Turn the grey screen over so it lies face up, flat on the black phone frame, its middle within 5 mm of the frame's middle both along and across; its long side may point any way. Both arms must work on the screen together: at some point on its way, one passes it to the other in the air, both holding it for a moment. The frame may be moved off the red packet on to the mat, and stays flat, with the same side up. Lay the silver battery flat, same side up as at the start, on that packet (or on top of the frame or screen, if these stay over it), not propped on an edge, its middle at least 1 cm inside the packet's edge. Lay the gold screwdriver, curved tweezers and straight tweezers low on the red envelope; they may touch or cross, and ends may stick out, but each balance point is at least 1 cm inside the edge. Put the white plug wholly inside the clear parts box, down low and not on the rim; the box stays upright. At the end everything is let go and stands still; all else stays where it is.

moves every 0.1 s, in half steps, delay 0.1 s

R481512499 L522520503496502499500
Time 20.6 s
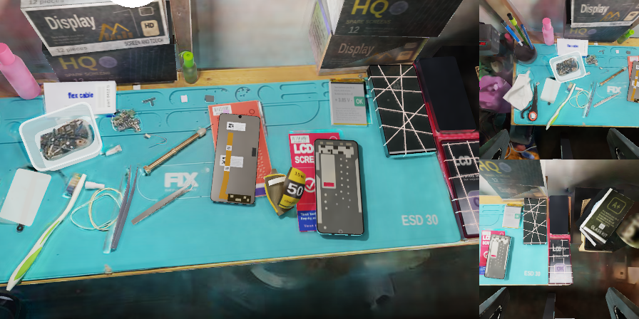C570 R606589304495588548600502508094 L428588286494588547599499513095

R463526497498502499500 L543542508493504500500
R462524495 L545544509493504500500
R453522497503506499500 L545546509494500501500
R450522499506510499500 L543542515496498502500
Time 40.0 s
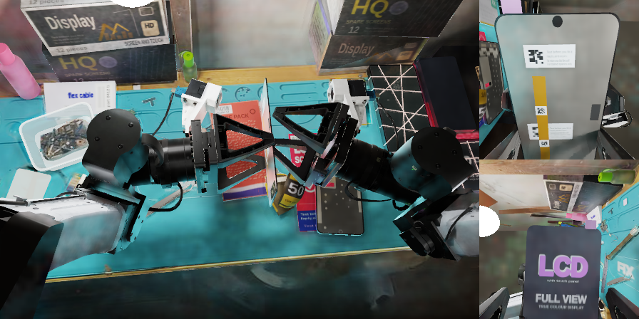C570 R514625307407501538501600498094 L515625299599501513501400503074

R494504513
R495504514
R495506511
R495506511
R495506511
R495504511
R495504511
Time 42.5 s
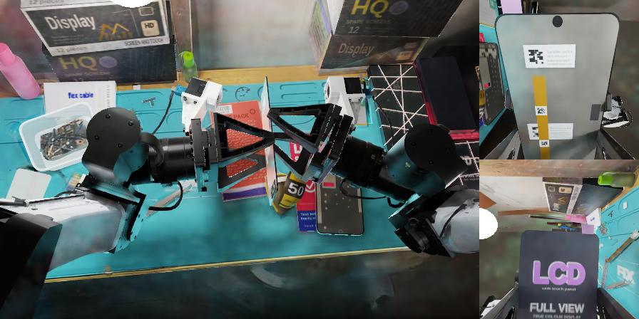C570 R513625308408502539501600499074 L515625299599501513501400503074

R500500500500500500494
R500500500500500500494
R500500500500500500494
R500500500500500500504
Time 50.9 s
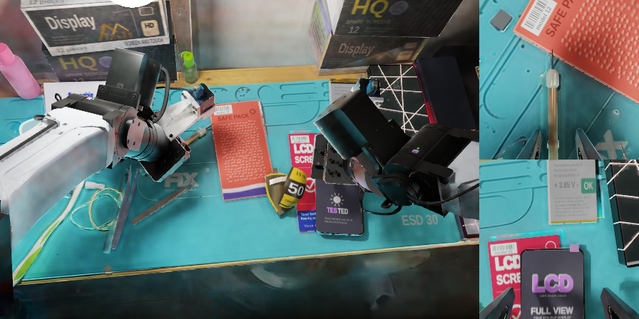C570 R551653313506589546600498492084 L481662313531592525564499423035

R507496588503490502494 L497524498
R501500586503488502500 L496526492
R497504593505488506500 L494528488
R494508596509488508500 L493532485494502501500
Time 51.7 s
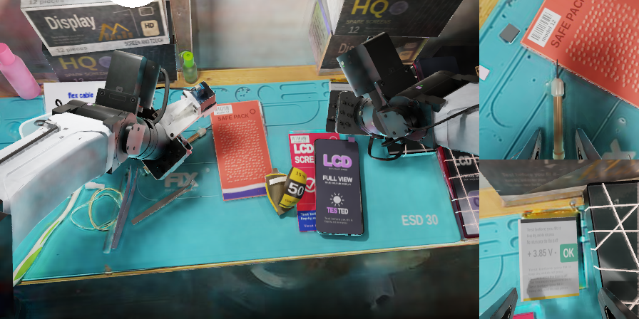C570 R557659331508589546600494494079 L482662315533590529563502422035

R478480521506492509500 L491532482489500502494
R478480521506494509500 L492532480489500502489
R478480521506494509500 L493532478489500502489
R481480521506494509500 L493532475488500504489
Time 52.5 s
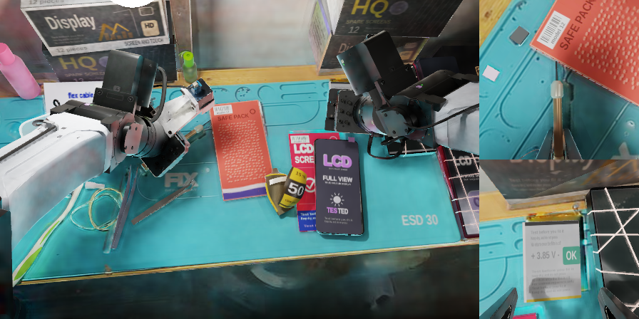C570 R557658331507588546600495494079 L481662316532589531564504423011

R482482519506494509500 L494532469484502501495
R482482519506494509500 L494532469484502501495
R482482519506494509500 L494502469484502501504
R483482517505496506500 L494472469484502501500
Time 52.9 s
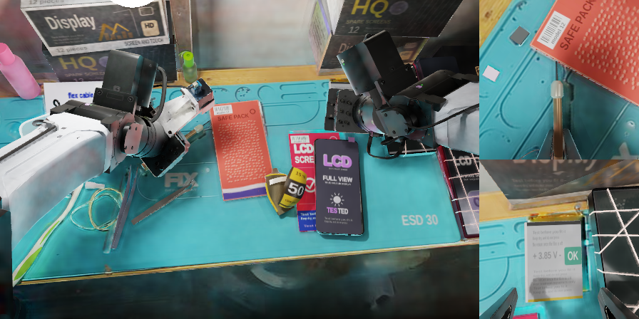C570 R556658332505588546600496496079 L481662316532589531563504423010

R485484514505496506500 L495458472486502503500
R493492507 L510442478489486502500
R498496503 L524426490496472499500
L539428507504456498500
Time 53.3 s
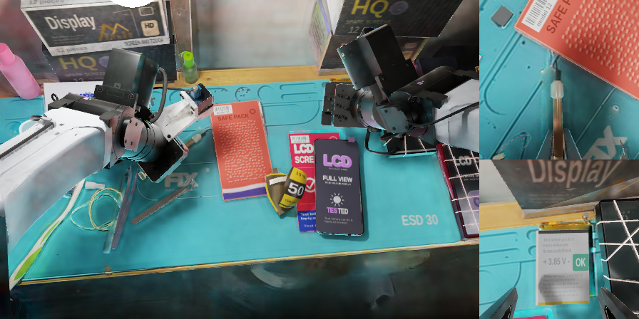C570 R554656334503587548600499497079 L482661310529593521566496425011

L544434528511446498500
L541446536514438497500
L539454542516434499500
L540454547518432498500
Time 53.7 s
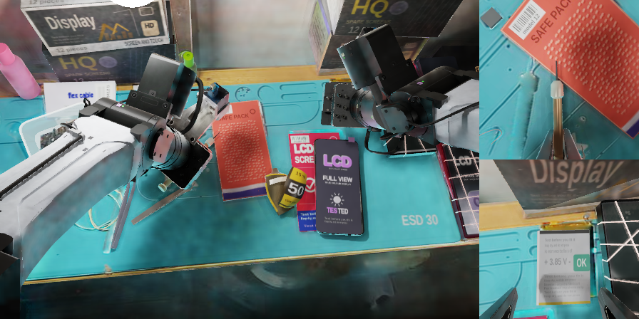C570 R554656334502588548600499498079 L489659308521595524580497440010

L541454553519430496500
L541458553519430496500
L539468549517430497500
L538472543514430497500
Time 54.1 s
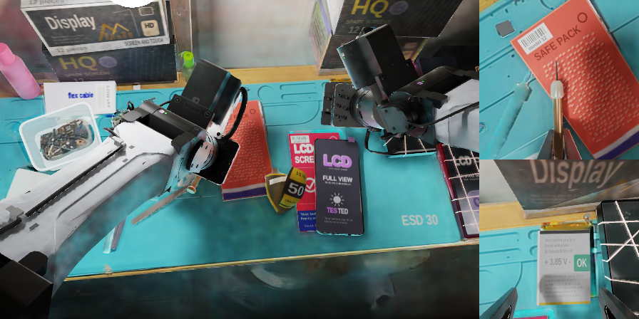C570 R554656334502588548600499498079 L497657310512594532593500464010

L537474538513430499500
L535476534513428499500
L530478531513432499500
L516478526513446499500
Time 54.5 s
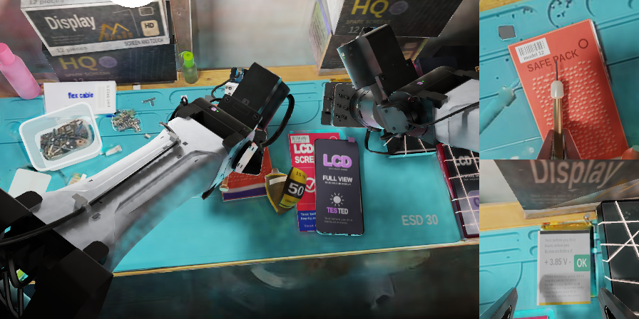C570 R554656334502587548600499498079 L505658312502594535600501492010

L505486525513458499500
L498490523512468501500
L502492526512474501500
L508492527513480499500
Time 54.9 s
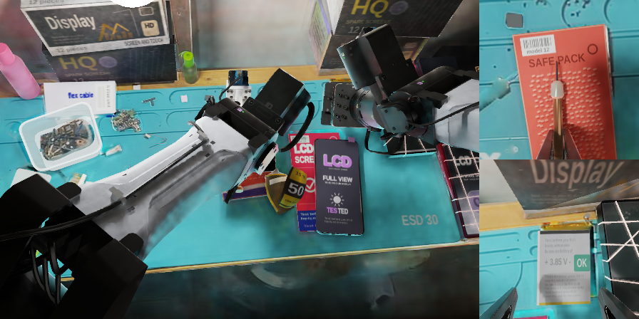C570 R554656334502587548600499498079 L505660312495594535600503507010

L509488526513482499500
L511490527514484497500
L511494527513484499500
L511496527511488498500
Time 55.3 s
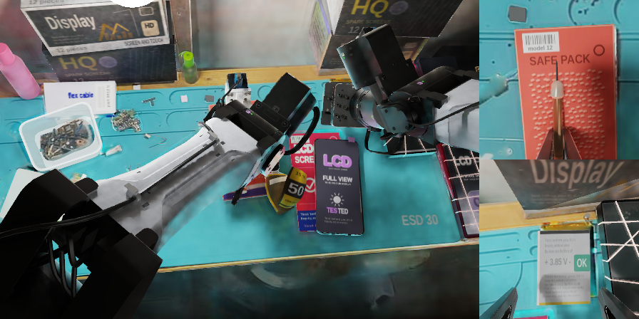C570 R554656334502587548600499498079 L506661312492593536599503513010

L511494527511490498500
L509494526509492497500
L509494526509494497500
L509494526509494497500
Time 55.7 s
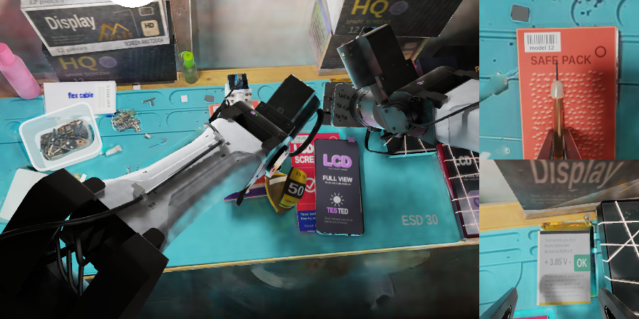C570 R554656334502587548600499498079 L506661312491593536599504515010

L509494526509496497500
L509492526509496497500
L509494526509496497500
L509492526509496497500
L509494526509496497500
L509494526509496497500
L509492526509496497500
L509492526509496497500
L509492526509496497500
L509492526509496497500
L509492526509496497500
L507492525511496495500
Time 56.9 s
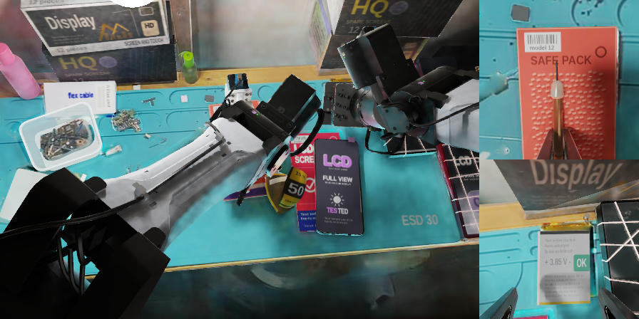C570 R554656334502587549600499498079 L506661312491593536599504515010

L507494525511496495500
L508494523511496495500
L510492524511496495500
L508492523511496495500
L507492525511496495500
L508494523509498497500
L508492523509498497500
L508492523509498497500
L508492523509498497500
L508492523509498497500
L508492523509498497500
L508492523511498495500
L510492521511498495500
L510492521511498495500
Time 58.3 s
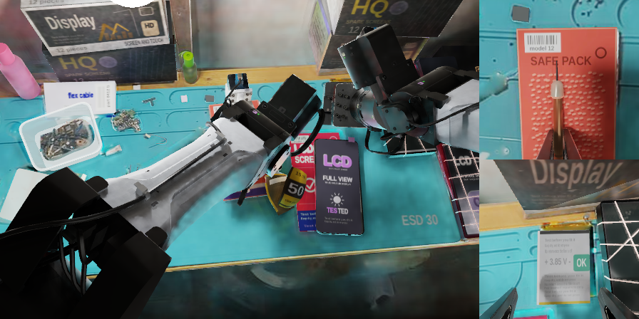C570 R554656334502587548600499498079 L506661313490593536599504516010

L509494518508498496500
L507494517507498497500
L506492516507498497500
L507492515507498497500
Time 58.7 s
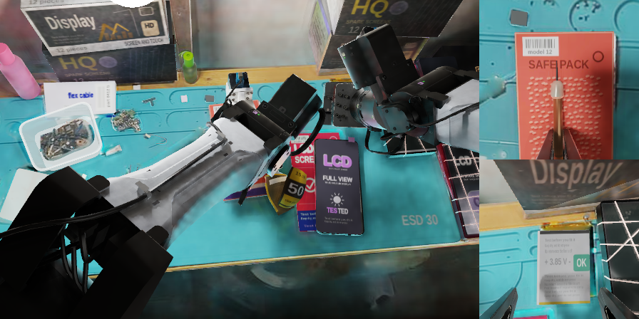C570 R554656334502587548600499498079 L506662313491592537599504516010

L506492516507498497500
R507512500 L506492516507498497514
R512524501 L506492516505498496511
R512522501 L499462509505504496508
R505514503 L492434502504510498500
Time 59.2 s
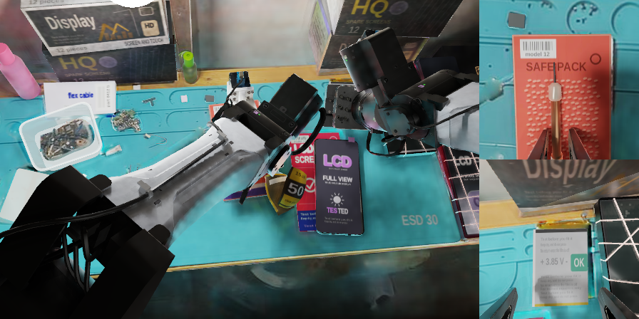C570 R556658333503588548600498497079 L507662314491592538599503516021

R497506505 L493432500504512498500
R496510502 L477430487505526496500
R497518501 L466432479505538496500
R498520499 L452446467505548496500
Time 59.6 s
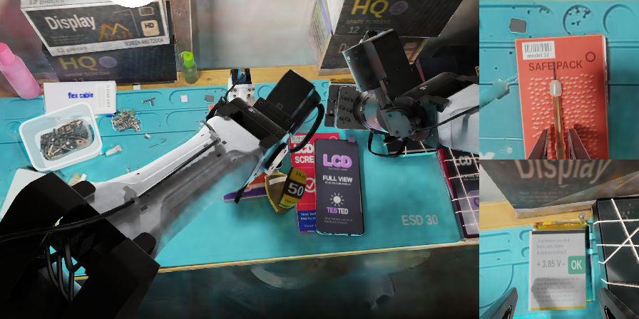C570 R556658334502587549600499497079 L504658312495593537600503506021

R498520499 L454456468505556496500
R498520499 L462464471506560495505
R498520499 L468466473509562494505
R501522498 L469466474510564492506
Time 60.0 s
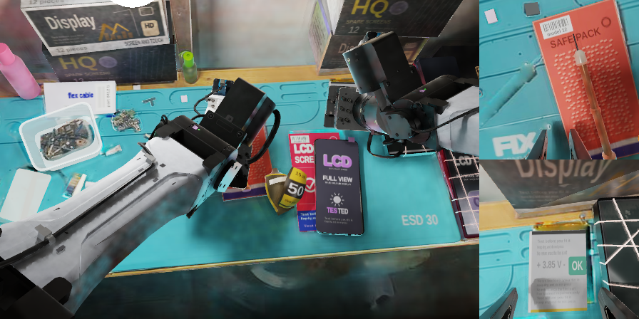C570 R555659334502587550600500497079 L495656305504594535598502482025

R501522498 L469464474510564492500
R502526497 L471464472510566492500
R502528497 L472466471510566492500
R501530496 L471472468509568494500
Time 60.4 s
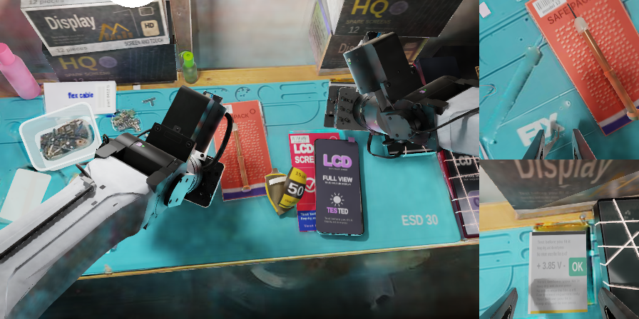C570 R556659334501586550600500497079 L487655300515594532590500457028

R499530497495500497500 L472478466509566494500
R499530497495500497500 L485478475509552494500
R499532497495500497500 L488482475509548494500
R498534496495500497500 L492484477507544493500
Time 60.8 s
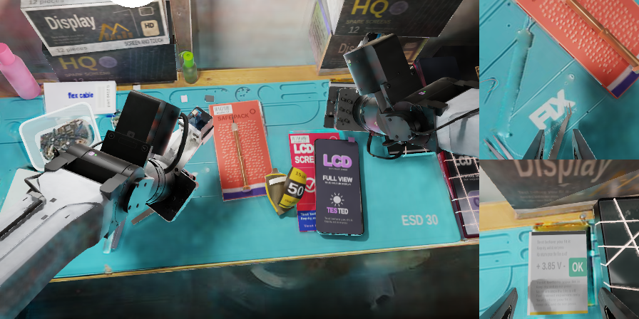C570 R556659334501586551600500497079 L483655296523593528577500436028

R499534494495500497500 L485486475506540495500
R499534494493500495500 L490484479506534495500
R502534494493500495500 L495482479506530495500
R501532496493500495500 L496484481506526495500
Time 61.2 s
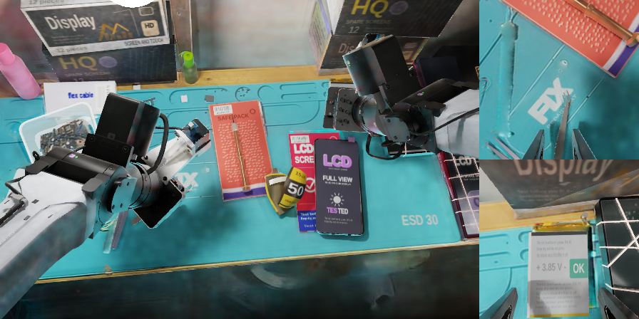C570 R555660334501586551600500497079 L480657294528593524566499425028

R501528496495500497500 L494486481505524493500
R501526496495500497500 L492486480505524493500
R501526496495500497500 L492486480505524493500
R499526494495500497500 L497484483505520493500
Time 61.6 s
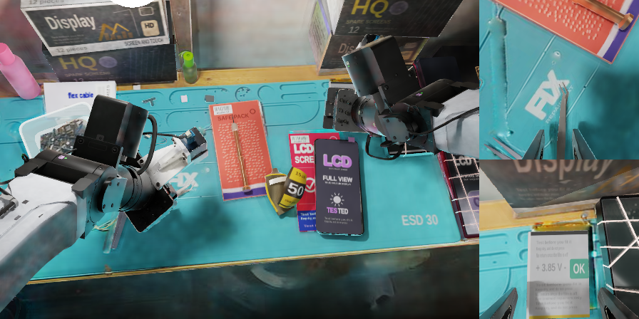C570 R555661334501586551600500497079 L478658292530593521559499419028

R499526494495500497500 L500482486505514493500
R499528494495500497500 L505480489505510493500
R501528496495500497500 L504480491505506493500
R502528494493500495500 L504480491503504495500
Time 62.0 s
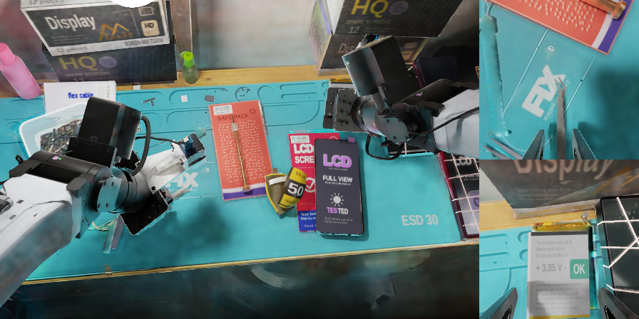C570 R555660334501586551600500497079 L477658291531593520555499417028

R502528494493500495500 L504478491503504495500
R500528493493500495500 L505478493505504493500
R500528493493500495500 L505478493505504493500
R500528493493500495500 L505478493505504493500
R502528494493500495500 L505478493505502493500
R502528494493500495500 L505478493505502493500
R503524495495500497500 L503482495503502495500
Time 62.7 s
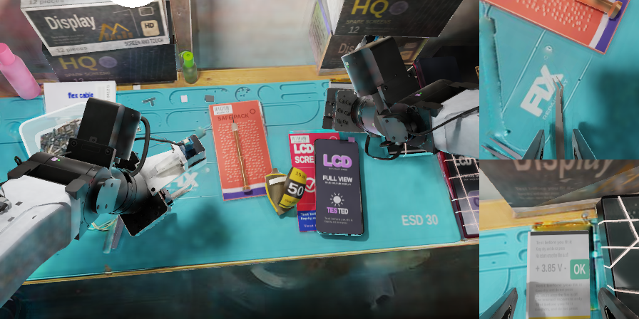C570 R556662334502587550600500497079 L478657291532592521555500416028

R501516496 L502488494
R499514497 L502490494
R499514497 L502490494
R501514498 L502490494
R499514497 L502490494
R499514497 L501490496
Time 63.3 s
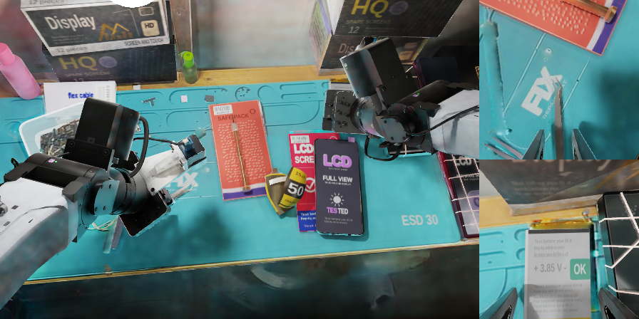C570 R556662334502587550600500497079 L478656291533592521554499416028

R499514497 L501492496
R501512498 L501496498
R501512498
R501510498
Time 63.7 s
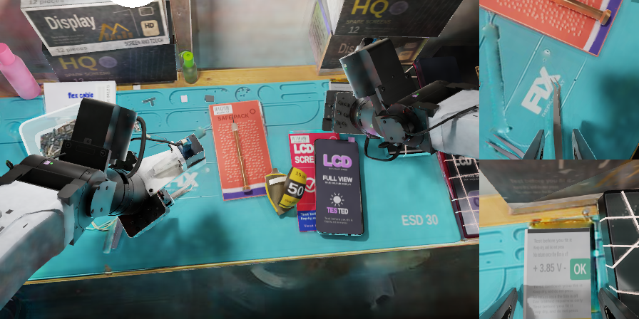C570 R556662334502587549600499497079 L478655290534592521554499416028

R499510497
R499512497
R501510498
R501510498
R501512498 L508514506
R499514497 L515528510500496500500
R499514497 L515538510
R501514498 L510544507
R501514498 L504542505
R501514498 L501538506
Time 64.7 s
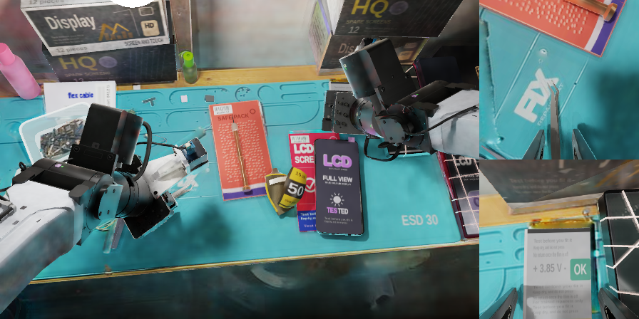C570 R556663334502587549600499497079 L479660290534592520554498416028

R499514497 L501534506
R499512497 L501532503
R502512497 L499526504
R502512497 L497530498
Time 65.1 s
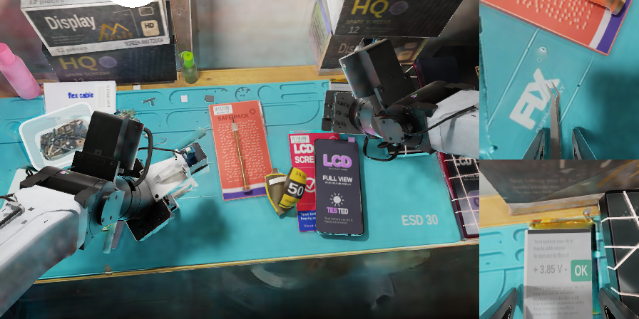C570 R555663334502587550600500497079 L479662291535591523554500416028

R502512497 L497530493495496504500
R502512497 L497528491493496503500
R503512495 L494530488492496504494
R503512495 L494530488492496504494
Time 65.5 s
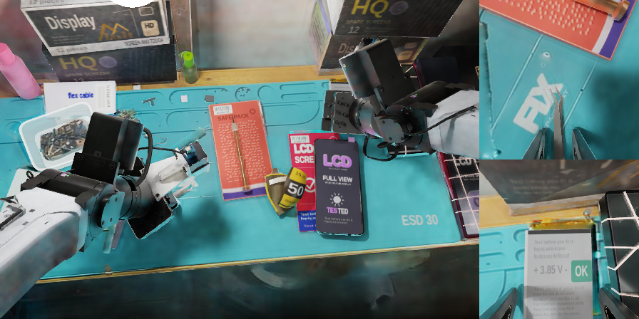C570 R555663334502587550600500497079 L479662292536590525554502416027

R503510495 L495530487489496505489
R503510495 L494530484489496505489
R502510494 L493528483489496505490
R502510494 L494530481487496505492
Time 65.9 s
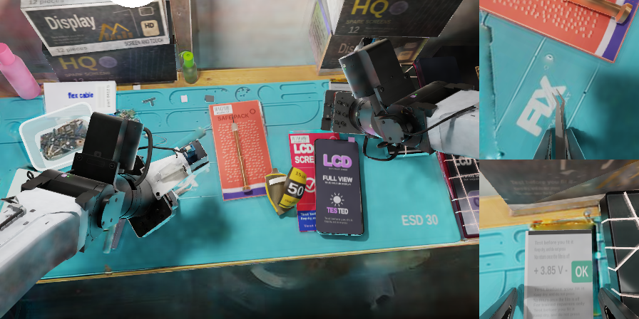C570 R555663335502587550600500497079 L480662293536589526554503416012

R503510495 L492530480487496505494
R503510495 L492530480487496505494
R503510495 L492530480487496505495
R502510494 L495530479487496505495
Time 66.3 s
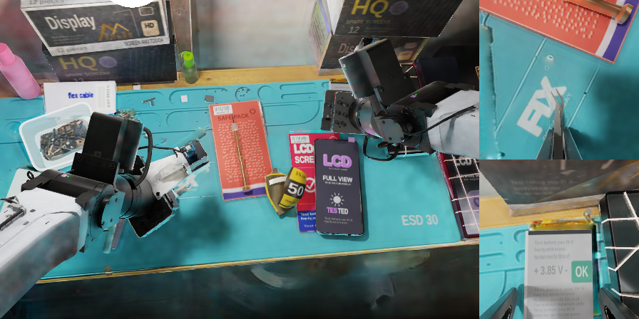C570 R555663335502587550600500497079 L480662293536589526554503416011

R503510495 L493500478487496505504
R503510495 L492468480487496505500
R503510495 L494460481488496504500
R503510495 L509442501492484504500
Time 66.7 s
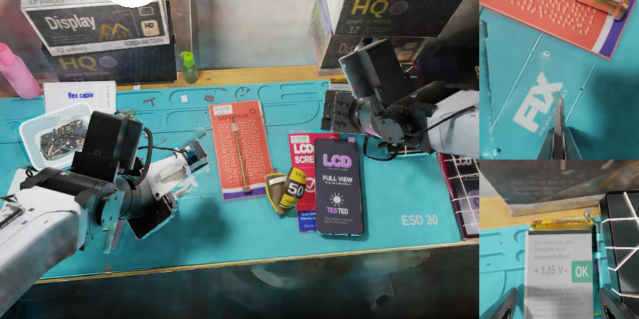C570 R555663335502587550600500497079 L479661290535591521555498416011

R503510495 L525430527499470502500
R503510495 L540444547503458502500
R502510494 L543462557504448501500
R502510494 L542480558503440502500
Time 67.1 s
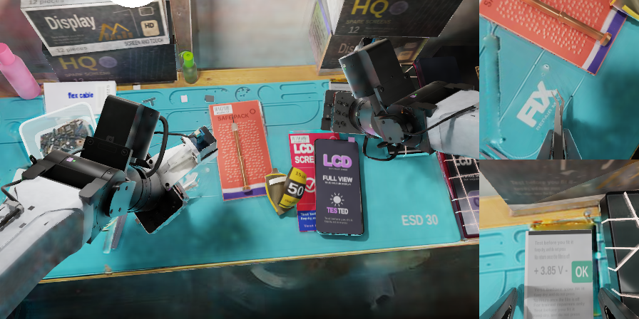C570 R555663335502587550600500497079 L485654293532592524565498424011

R503510495 L542490566503436502500
R503510495 L545492572506434502500
R505510493 L546488578510432500500
R505510493 L546484581512432501500
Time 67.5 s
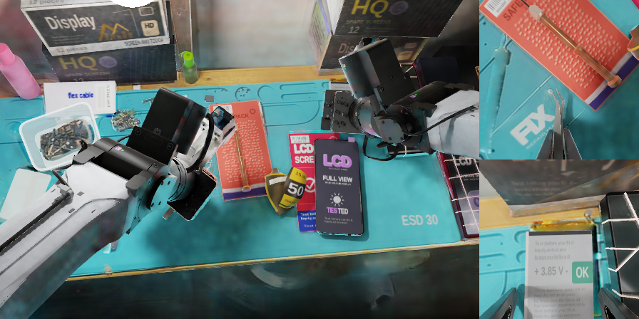C570 R555663335502587550600500497079 L492655298522594528582498443011

R505510493 L546484581513432499500
R505510493 L546484578512432501500
R505510493 L541488570509432501500
R505510493 L539490566509432501500
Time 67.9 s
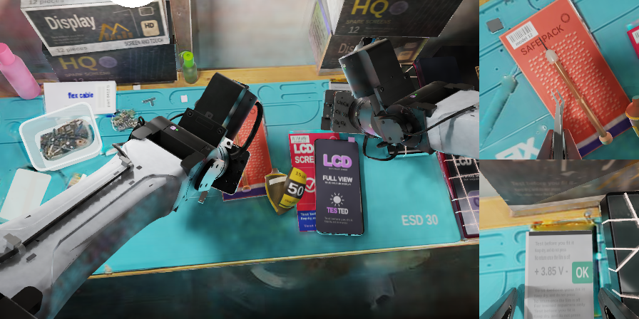C570 R555663335502587550600500497079 L501655308513593534595499467011

R505510493 L537492562508434503500
R505510493 L533496557508436503500
R505510493 L530496552507440505500
R505510493 L519498540507450505500
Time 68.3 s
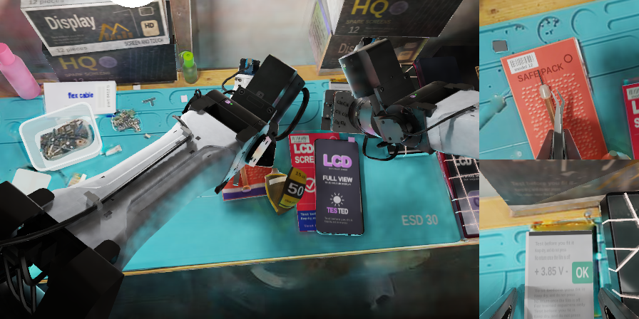C570 R555663335502587550600500497079 L509655316503593537600499494011

R505510493 L509506528505460506500
R505510493 L501514520505470506500
R505510493 L497516518505478506500
R505510493 L499516519508482506500
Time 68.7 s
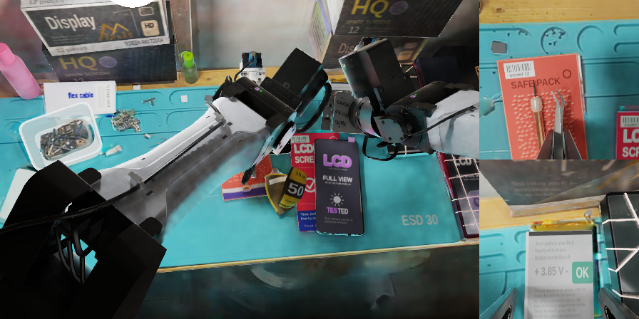C570 R555663335501587550600500497079 L511658318497593536600500508011

R505510493 L504510519509486504500
R505510493 L508506523509486504500
R505510493 L512506525510488502500
R505510493 L511504527510488502500
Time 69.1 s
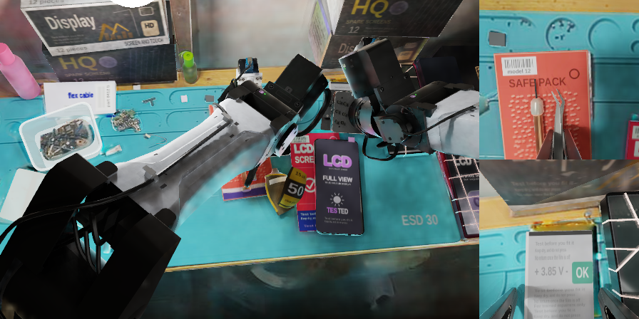C570 R555663335501586550600500497079 L511660319495593535599500513011

R505510493 L505502521509490504500
R505510493 L504500519509492504500
R505510493 L504500519509494504500
R505510493 L503500517509494504500
